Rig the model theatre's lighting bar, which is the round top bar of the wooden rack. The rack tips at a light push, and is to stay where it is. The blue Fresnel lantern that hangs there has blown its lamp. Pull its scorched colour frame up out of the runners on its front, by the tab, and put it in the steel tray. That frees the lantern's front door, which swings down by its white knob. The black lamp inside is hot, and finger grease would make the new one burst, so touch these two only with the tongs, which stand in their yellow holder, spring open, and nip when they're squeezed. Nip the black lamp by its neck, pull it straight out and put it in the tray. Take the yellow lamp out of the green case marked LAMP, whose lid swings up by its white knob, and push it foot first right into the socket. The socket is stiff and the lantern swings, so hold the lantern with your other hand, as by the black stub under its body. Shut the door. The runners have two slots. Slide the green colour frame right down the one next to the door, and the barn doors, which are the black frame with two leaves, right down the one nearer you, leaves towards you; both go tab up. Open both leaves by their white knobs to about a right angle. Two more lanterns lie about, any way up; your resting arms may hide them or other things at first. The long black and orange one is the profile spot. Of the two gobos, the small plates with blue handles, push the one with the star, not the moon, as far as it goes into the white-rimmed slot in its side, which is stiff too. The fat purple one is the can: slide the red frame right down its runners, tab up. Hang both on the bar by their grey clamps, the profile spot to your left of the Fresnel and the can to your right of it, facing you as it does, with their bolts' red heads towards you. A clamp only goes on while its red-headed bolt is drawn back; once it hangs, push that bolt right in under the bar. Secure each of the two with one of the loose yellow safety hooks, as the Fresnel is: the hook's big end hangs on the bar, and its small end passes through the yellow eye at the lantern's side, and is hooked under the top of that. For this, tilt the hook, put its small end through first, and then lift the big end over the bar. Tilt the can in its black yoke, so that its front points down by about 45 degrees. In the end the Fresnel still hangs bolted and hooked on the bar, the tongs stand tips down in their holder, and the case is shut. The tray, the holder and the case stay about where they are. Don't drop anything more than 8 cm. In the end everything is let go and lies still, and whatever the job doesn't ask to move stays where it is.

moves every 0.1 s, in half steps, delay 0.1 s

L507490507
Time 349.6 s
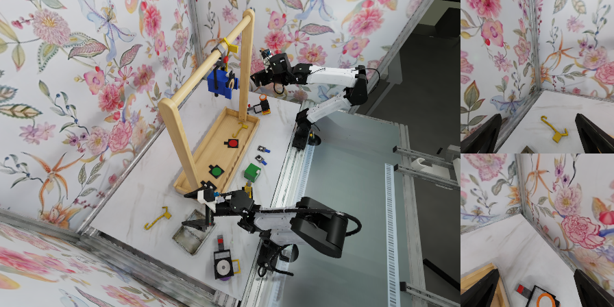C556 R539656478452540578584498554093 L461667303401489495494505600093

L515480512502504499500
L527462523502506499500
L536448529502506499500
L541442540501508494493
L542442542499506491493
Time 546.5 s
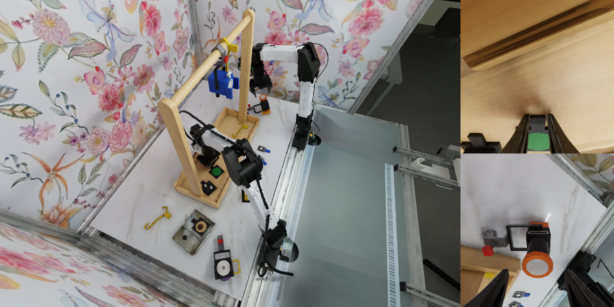C556 R547687475525597506596475508069 L475719376500600501569499573017

L502500496499500498494
L504500495499500498494
L504502495499500498494
L502500496499500498504
L504500495
L504500495
L504502495
L504502495
L504500495
L504502495
L504500495
L502476496
L502452496
L506422494
L503398498504500502500
L507398493506498506500
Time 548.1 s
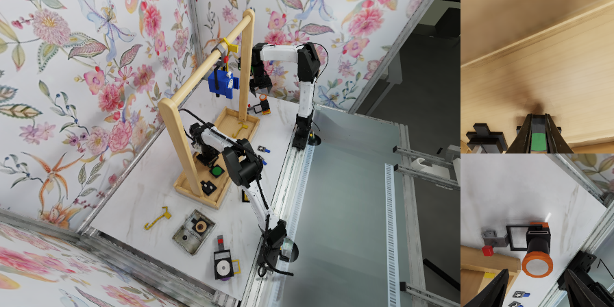C556 R547687475525597506596475508069 L476714375501600499569500573017

L514400486508498509500
L523396477513498516500
L533398471516496521500
L544390466521494527500
L543384467526494535500
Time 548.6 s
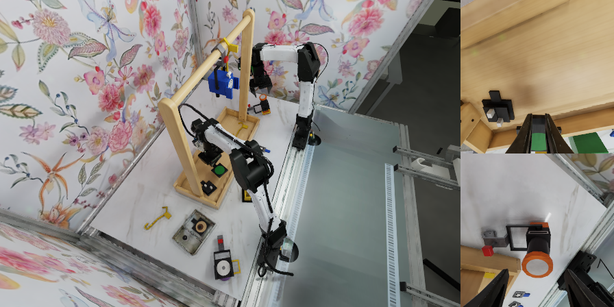C556 R547687475525597506596475508069 L482702367498600501567500574017

L548370471531494542500
L549362472533492545500
L547356473535490549500
L547354473536488550500
L545350474537486552500
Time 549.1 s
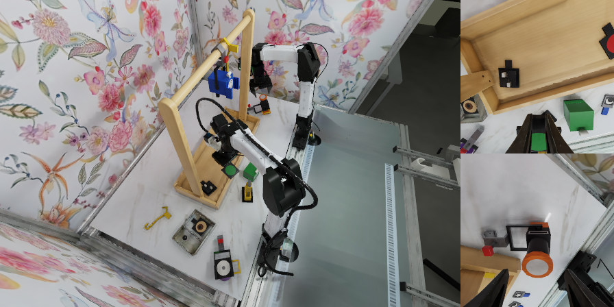C556 R547687475525597506596475508069 L494683359479597515566503575017

L543348478537484552500
L538348482537482552500
L535350484534480552500
L526342492536478550500
L522330500540478553500
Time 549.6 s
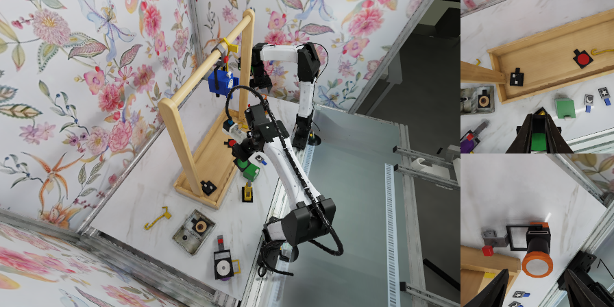C556 R547687475525597506596475508069 L507656357451581532563507577017

L513326506543476553500
L510328508543476553500
L502330521541474554500
L498336530540476553500
L495340539539476551500
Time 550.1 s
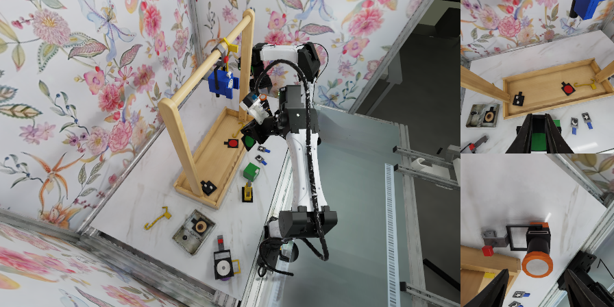C556 R547687475525597506596475508069 L513629365428554544556507583017

L493338543539478551500
L490346543538480547500
L490356543536482543500
L491368540534484540500
L493372540533486535500
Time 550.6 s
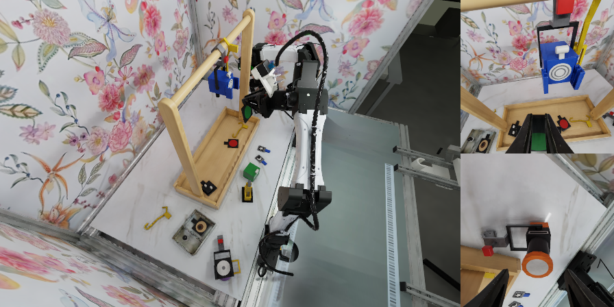C556 R547687475525597506596475508069 L512608378414527544548507588017

L494380538531490532500
L494384535531490528500
L495394525529492522500
L496400519529492519500
L493414512526494514500
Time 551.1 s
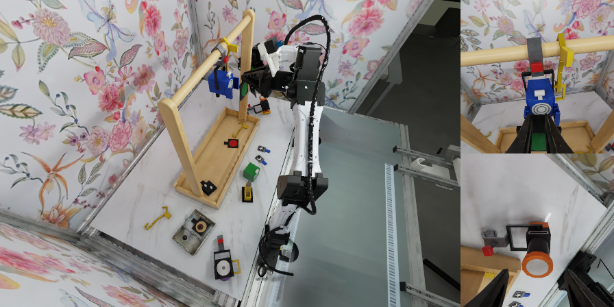C556 R547687475525597506596475508069 L511597388411511544545508589017

L492424506525494512500
L486436497522494507500
L481446489519494504500
L479452487518496502500
L482456488517498501500
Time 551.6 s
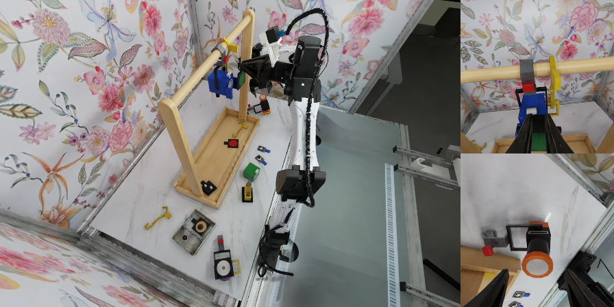C556 R547687475525597506596475508069 L509591393409503542542507590017

L489460488517500501500
L497462488517500501500
L501464487514502500500
L501466487514502500500
L501466487514502500500
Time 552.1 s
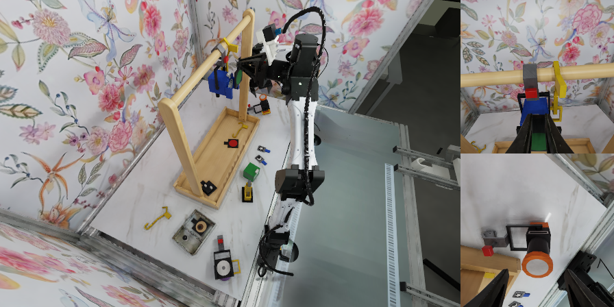C556 R547687475525597506596475508069 L507590393409503541542506591017

L501466487514500500500
L500468486514500500500
L500466486514500500500
L502466484514502500500
L500466486516502499500
L502466484516502499500
L502466484516500499500
L502466484516500499500
L502466484516500499500
L500468486514502500500
L500468486514502500500
L502468484514500500500
L502468484514500500500
L502468484514500500500
L500468486514502500500
L500468486514502500500
L502468484514500500500
L502470484514500500500
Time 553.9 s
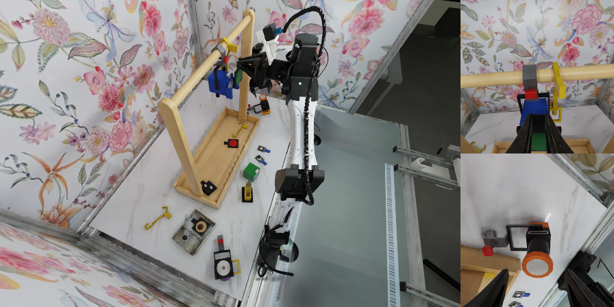C556 R547687475525597506596475508069 L507590393409502542542506591017

L502470484514500500500
L502470484514502500500
L502470484514502500500
L501468483513502498500
L501464480516500499500
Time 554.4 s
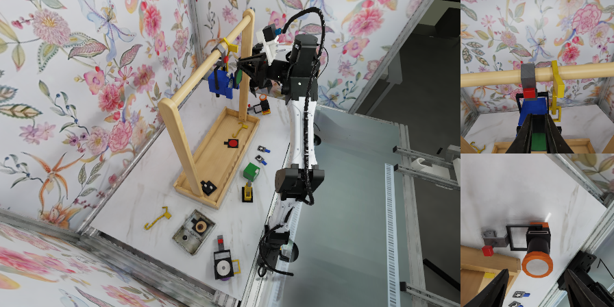C556 R547687475525597506596475508069 L507591394409502542542506591017

L501464480516500499500
L501466483514500500500
L501466483516500499500
L501466483516500499500
L501466483516500499500
L501466483516500499500
L501466483516500499500
L501466483516500499500
L501468483514500500500
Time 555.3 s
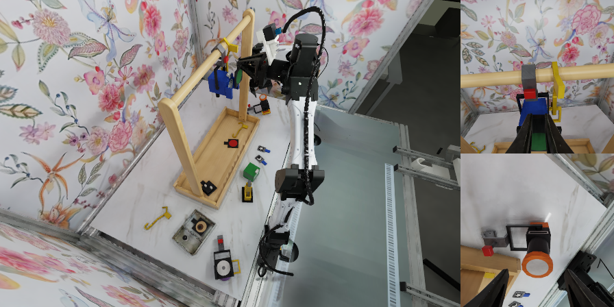C556 R547687475525597506596475508069 L507589393409502542542505591017

L500474486512500499500
L501482487507500500500
L501484487
L499486488
L499488488
L499488488
L499488488
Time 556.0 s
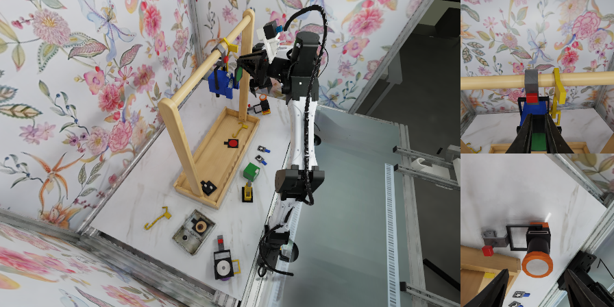C556 R547687475525597506596475508069 L507588393409501542542502591017

L499488488
L499488488
L501488487
L499488488
L499488488
L499488488
L501488487
L499488488
L499488488
L499488488
L499488488
L501488490
L501488490
L501490490
L494492492
L488494493
L482496495
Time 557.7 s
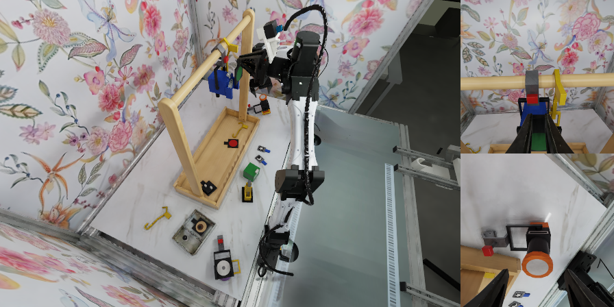C556 R547687475525597506596475508069 L507587393409500542542501591017

L481498496501500497500
L487500499
L489502502
L488512511
L490518514494502499500
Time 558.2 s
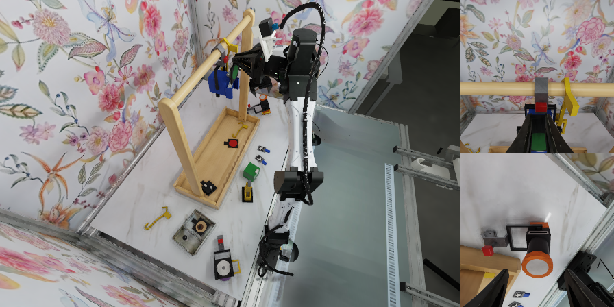C556 R547687475525597506596475508069 L504585391408500540540498592017

L488520515494502499500
L488520518493502497500
L489520519493502497500
L493520519494502499500
L499524520493502500500
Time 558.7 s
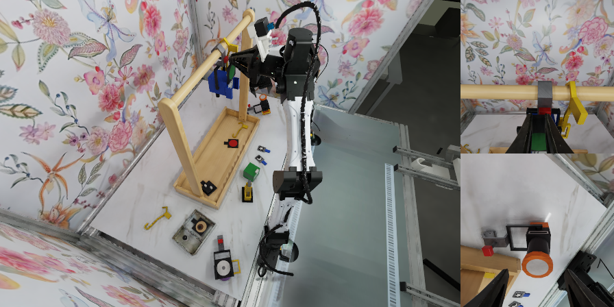C556 R547687475525597506596475508069 L501584390408500540540497592017

L499524520492502498500
L499520517494502499500
L500516514
L501520516494502499500
L499520517494502499500
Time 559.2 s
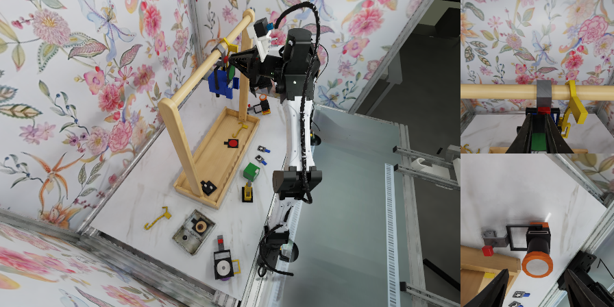C556 R547687475525597506596475508069 L501585391408501540540498592017

L499520517494502499490
L499518517493502500490
L501520516493502500504
L500518514494502499500
L500518514494502499500
L499520517494502499490
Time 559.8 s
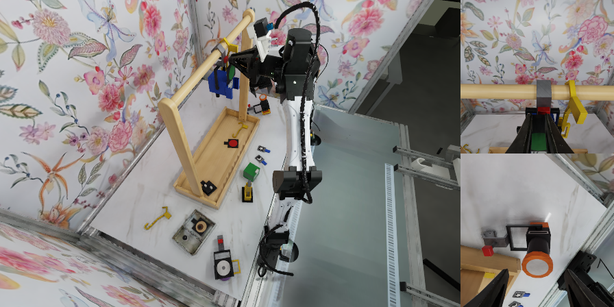C556 R547687475525597506596475508069 L501585391408501540540498592017

L498520516493502500490
L500520514493502500504
L500520514493502500500
L500518514
L499516513494500499490
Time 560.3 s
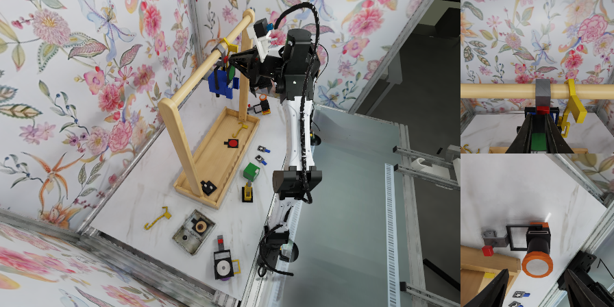C556 R547687475525597506596475508069 L501586391409501540540498591017

L499516513
L499514513496500501504
L500516514
L500518514
L500518514494502499490
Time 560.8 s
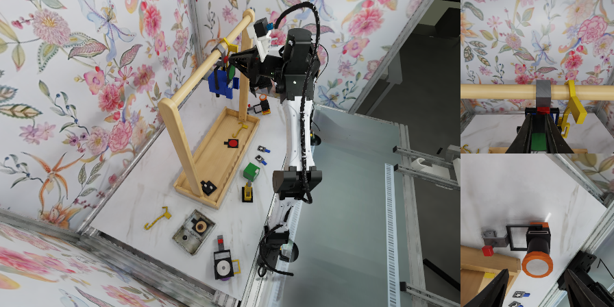C556 R547687475525597506596475508069 L501585391409500540540498591017

L500518514494502499490
L500518514494502499504
L499516513494500499500
L499516513494500499500
L499516513493500500490
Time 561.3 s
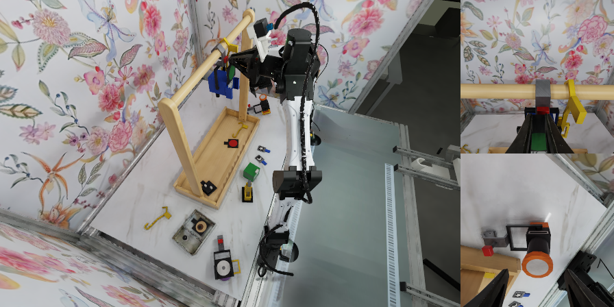C556 R547687475525597506596475508069 L501585391409501540540498591017

L500518514493502500490
L499520517493502500504
L499520517493500500500
L498520516493500500500
L498520516493500500490
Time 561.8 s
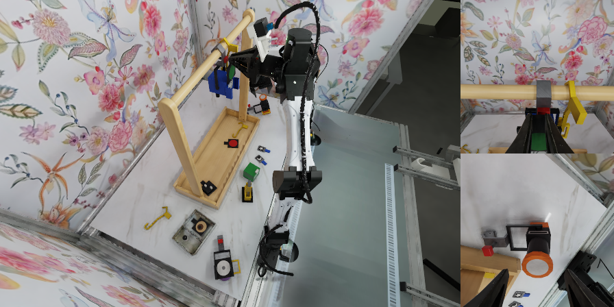C556 R547687475525597506596475508069 L501585391409500540540497591017

L499520517493502500490
L499520517493502500504
L498520516493500500500
L498520516493500500500
L498520516493500500490
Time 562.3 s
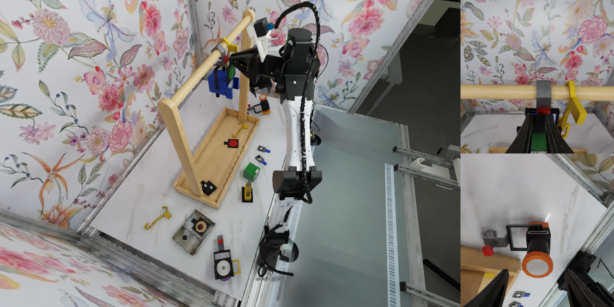C556 R547687475525597506596475508069 L501585391409500540540497591017

L499520517493502500490
L499520517493502500504
L500520514493500500500
L500520514493500500500
L500520514493500500490
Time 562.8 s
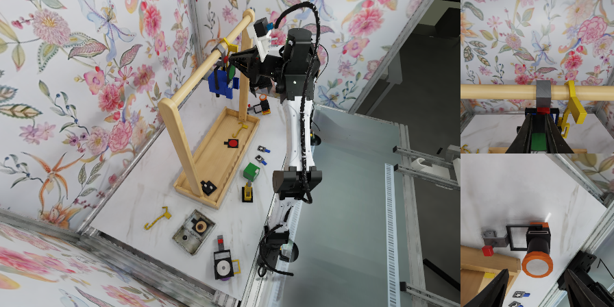C556 R547687475525597506596475508069 L501585391409500541541497591017

L500520514493500500490
L498520516493500500504
L500518514
L499516513
L501516512494502499490
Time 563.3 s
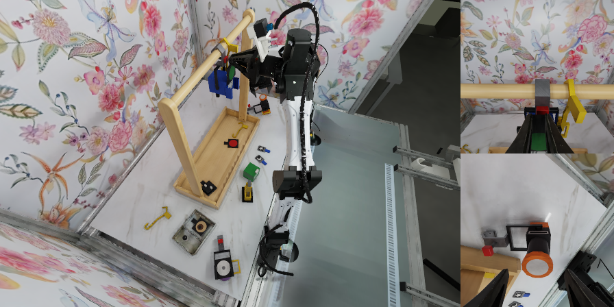C556 R547687475525597506596475508069 L501586391409501541541498591017

L501514512
L501514512494500499504
L499514510
L499512510
L500508507497502499490
